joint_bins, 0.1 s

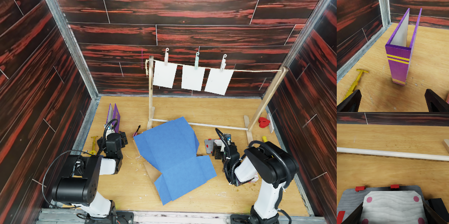R joints 23 110 20 64 19 8, 376 -224 25, 90 -1 -43, -1 -100 0, 74. L joints -1 91 23 41 -26 -8, 376 367 87, 82 41 -41, 42 -91 -7, 91. Camera -101 53 893, 63 2 -78, 3 -100 0

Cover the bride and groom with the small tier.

129 128 128 128 130 128 197 128 128 128 128 128 128 255
